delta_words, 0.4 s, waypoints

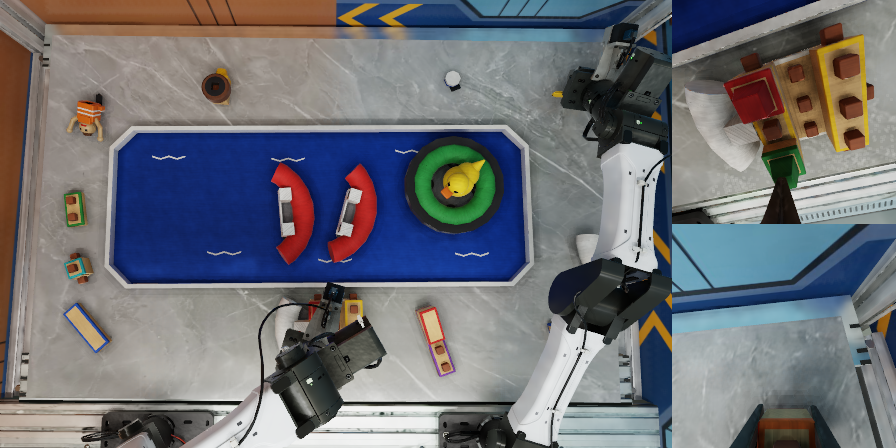R 468 817 358, 9 72 69, 99 0 -14, 31. L -27 765 -135, 1 100 0, 96 -1 -28, 0. Camera 860, 1 100 10, 100 -1 0

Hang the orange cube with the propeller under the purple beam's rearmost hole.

R left 106 up 60 near 20 tipnear 4 ccw 5 tipleft 16 close 31 L right 36 up 41 away 62 tipaway 16 cw 16 tipright 19 open 50
